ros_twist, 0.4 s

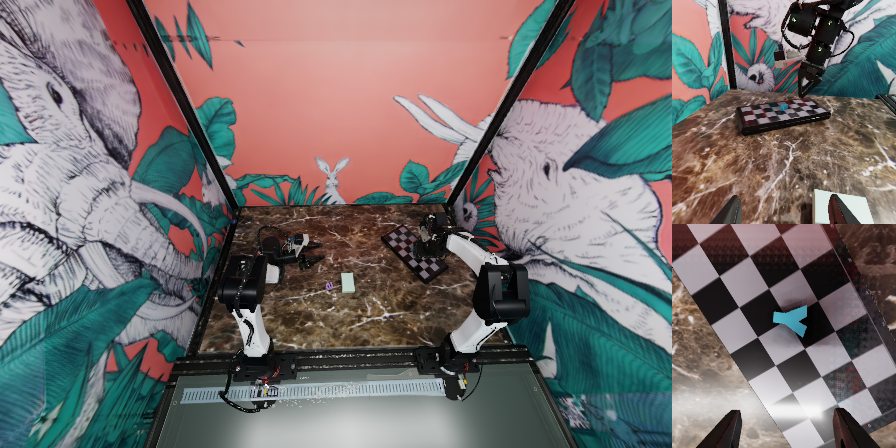R 376 -296 98, 31 1 -95, 3 -100 0, 54. L 358 119 161, 17 -98 -1, -98 -17 2, 54. Camera -116 87 906, 63 -3 -77, -4 -100 1

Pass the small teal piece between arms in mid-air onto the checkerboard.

right_twist: {linear: {x: 0.005, y: 0.002, z: 0.002}, angular: {x: 0.00, y: -0.01, z: 0.00}}
right_gripper: {position: 0.055}
left_twist: {linear: {x: 0.000, y: 0.000, z: 0.000}, angular: {x: 0.00, y: 0.00, z: 0.00}}
left_gripper: {position: 0.055}
